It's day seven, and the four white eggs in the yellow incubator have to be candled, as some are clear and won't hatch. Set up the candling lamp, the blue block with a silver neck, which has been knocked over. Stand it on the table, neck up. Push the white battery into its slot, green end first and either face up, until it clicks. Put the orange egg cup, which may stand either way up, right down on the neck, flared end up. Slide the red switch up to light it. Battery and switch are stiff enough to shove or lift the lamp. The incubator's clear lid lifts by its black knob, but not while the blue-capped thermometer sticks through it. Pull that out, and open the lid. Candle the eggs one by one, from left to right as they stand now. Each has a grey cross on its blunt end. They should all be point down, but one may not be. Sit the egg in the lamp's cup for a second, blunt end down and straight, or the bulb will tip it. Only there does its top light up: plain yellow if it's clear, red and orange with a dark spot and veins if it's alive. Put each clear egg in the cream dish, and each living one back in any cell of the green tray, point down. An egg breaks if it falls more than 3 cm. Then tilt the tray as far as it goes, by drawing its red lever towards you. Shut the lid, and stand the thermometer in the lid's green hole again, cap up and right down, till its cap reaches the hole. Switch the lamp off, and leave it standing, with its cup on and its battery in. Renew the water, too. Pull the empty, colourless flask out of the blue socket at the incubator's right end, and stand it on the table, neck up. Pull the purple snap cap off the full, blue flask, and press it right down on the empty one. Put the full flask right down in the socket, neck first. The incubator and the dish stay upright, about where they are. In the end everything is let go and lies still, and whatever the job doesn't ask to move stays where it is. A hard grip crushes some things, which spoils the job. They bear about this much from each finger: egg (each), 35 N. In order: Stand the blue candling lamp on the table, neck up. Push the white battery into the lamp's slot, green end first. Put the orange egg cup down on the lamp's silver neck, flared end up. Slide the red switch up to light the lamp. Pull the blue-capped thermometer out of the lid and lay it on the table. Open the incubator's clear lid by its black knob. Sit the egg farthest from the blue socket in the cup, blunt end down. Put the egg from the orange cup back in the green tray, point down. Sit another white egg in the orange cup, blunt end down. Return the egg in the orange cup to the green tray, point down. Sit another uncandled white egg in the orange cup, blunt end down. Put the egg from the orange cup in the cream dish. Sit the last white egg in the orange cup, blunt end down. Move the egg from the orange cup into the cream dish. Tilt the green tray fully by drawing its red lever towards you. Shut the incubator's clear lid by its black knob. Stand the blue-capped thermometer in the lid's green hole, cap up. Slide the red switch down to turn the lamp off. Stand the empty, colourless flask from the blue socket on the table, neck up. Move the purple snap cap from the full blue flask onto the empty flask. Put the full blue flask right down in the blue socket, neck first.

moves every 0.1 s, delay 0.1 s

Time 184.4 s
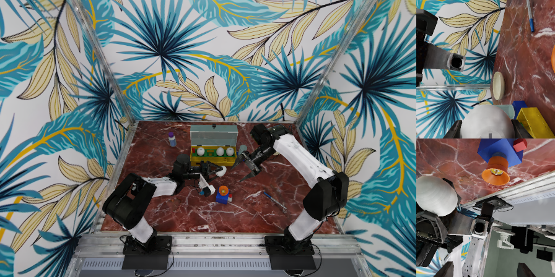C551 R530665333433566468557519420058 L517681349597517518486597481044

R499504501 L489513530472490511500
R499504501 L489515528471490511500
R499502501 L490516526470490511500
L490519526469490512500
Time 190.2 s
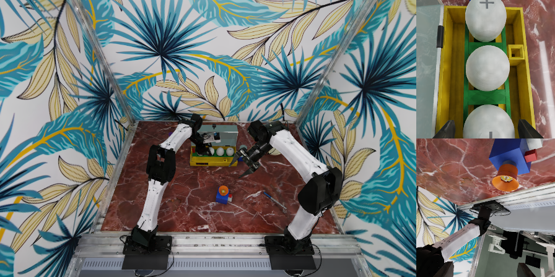C551 R529665338437570468566528431058 L506702390557582495499495400058

R502502515520481501500 L465465499500497498500
R502502510515485501500 L471472495
R502502508513487501500 L471466489502497497500
R501502509513487501500 L471461484504496495500
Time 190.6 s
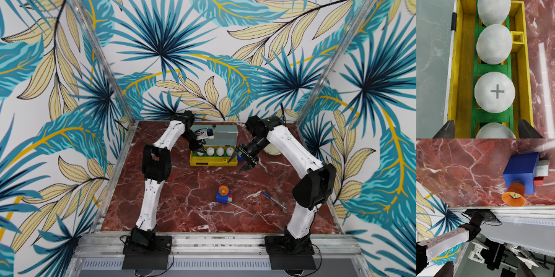C551 R529665343441575471575538446058 L496697392559581496503493400058

R501502511514487501500 L466458481504494493500
R500502509511489501500 L472464490506495494500
R500503511513487501500 L483475497505497496500
R500504514516485502500 L495488498504499498500
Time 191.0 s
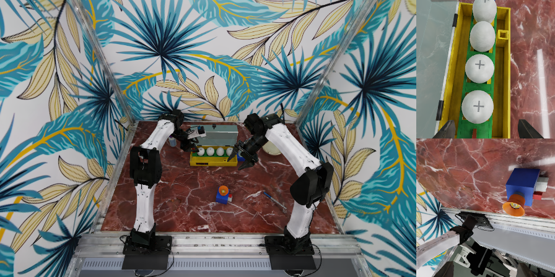C551 R529666346443578473580544459058 L487688388563577502509495401058

R499504518520482502500 L500495496
R499505520522481503500 L500495495
R499505524523480504500 L500493496
R499507526524480504500 L500492496
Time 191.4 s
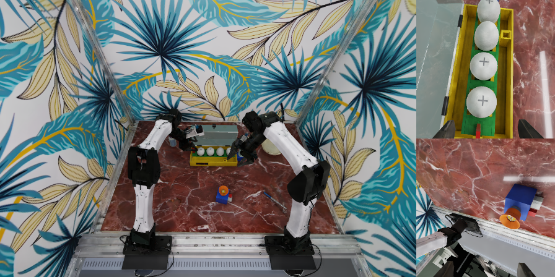C551 R529667350446581477584550480058 L487688388564577502509495401058

R499508527524479504500 L500492496
R499508527524479505500 L500492497
R498508528524479505500 L500495498
R498508529525479505500
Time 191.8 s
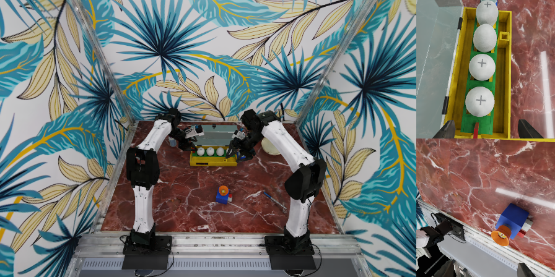C551 R528670356447583482584554506058 L486686387564577503509497400058

R497509530525479505500 L501503499
R497510530525478506500 L500503500
R498511531524478506500 L500503500
R499512532524478506500 L499502501
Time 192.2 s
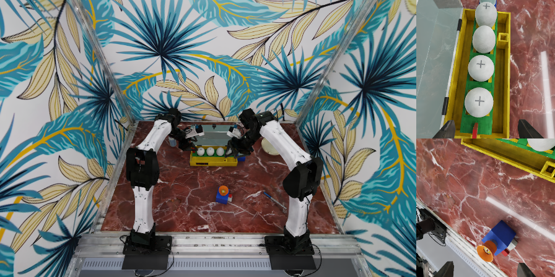C551 R527673362447584487577554533058 L487686387564577503509497400058

R499513532524478505500 L499502501
R498513532525478505500
R497514531525478505500
R497515531524478505500
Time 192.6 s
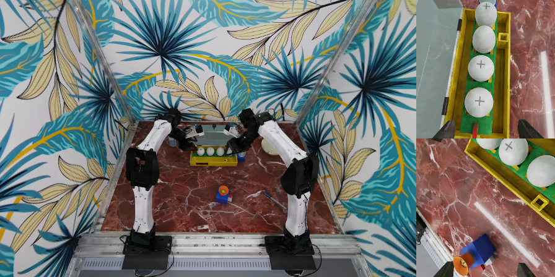C551 R526677369446584492566548558058 L487686387564577503509497400058

R498518530523478505500
R499521530522477504500
R499522529522477504500
R499522529522477504500
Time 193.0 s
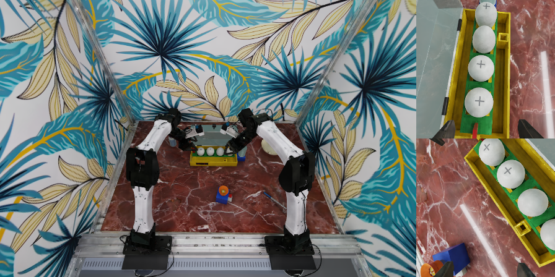C551 R526682376445583495550538578058 L487686387564577503509497400058

R498521529523477504500
R498521528523477504500
R498520527522478504500
R499519525520481503500
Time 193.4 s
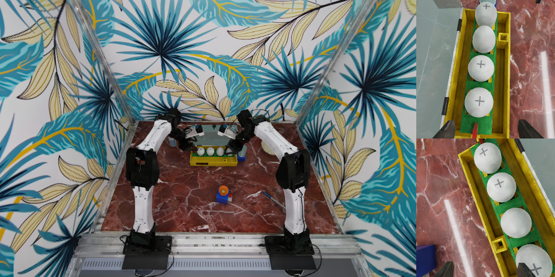C551 R525688383444583499531522592058 L487686387564577503509497400058

R499517522517483503500
R500515518514486502500
R500513516512489502500
R500510515511491502500
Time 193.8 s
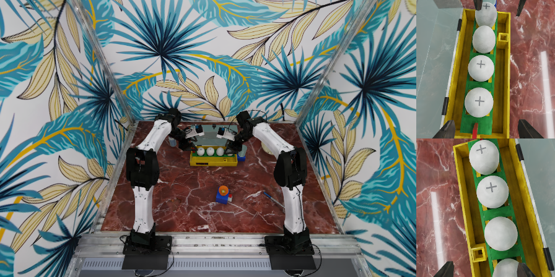C551 R524693387443582500517511598058 L487686387564577503509497400058

R500508514510492502500
R501510513509492502500
R502511513508493502500
R502510512506494502500
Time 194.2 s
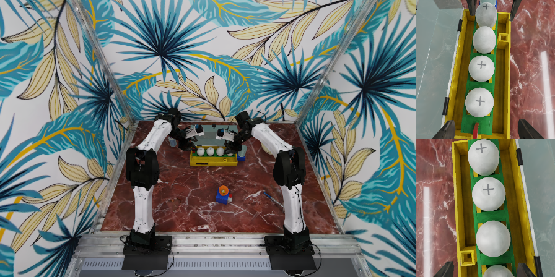C551 R524694389443582502510504599058 L487686387564577503509497400058

R502506510505496502500
R501503508504498502500
R500499508504499502500
R500499507503499502500
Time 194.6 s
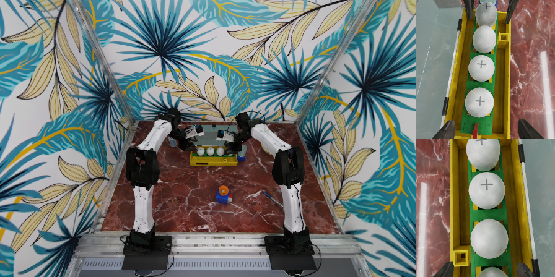C551 R524696390443582502507502600058 L487686387564577503509497400058

R501499507503499502500
R501499506502500502500
R500499505
R499500502
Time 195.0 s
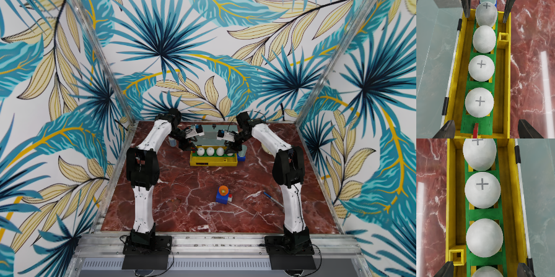C551 R525696391442582504507500600058 L487686387564577503509497400058

R498500500
R498500499
R498500499
hold
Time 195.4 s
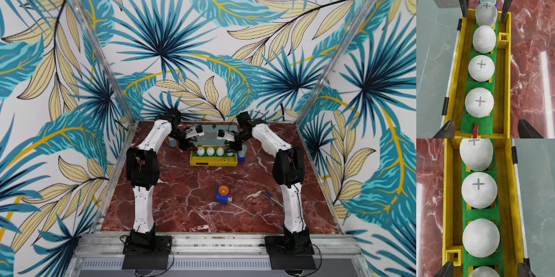C551 R524696392442581504507500600058 L487686387564577503509497400058

hold
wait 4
R494505498
R489510497500499500500
R491510497
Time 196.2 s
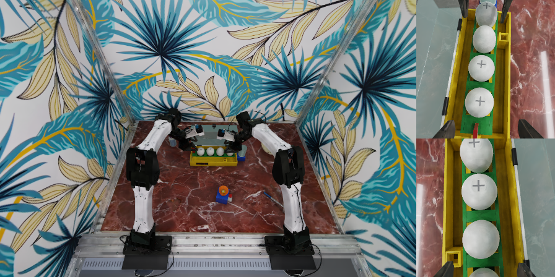C551 R524696392441581505507499600058 L487686387564577503509497400058

R489515496
R489518494
R490519494
R493516494
